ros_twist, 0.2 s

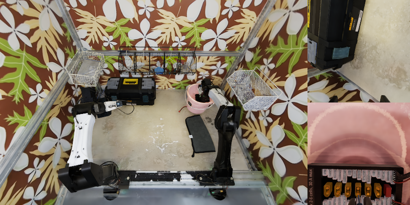R 539 -306 81, 34 -1 -94, 0 -100 1, 6. L 337 334 277, 64 -12 -76, -76 -21 -61, 45. Camera -116 65 882, 63 0 -78, 0 -100 0

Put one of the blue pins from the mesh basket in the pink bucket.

right_twist: {linear: {x: -0.002, y: 0.000, z: -0.030}, angular: {x: 0.00, y: 0.03, z: 0.00}}
right_gripper: {position: 0.000}
left_twist: {linear: {x: 0.000, y: 0.000, z: 0.000}, angular: {x: 0.00, y: 0.00, z: 0.00}}
left_gripper: {position: 0.045}
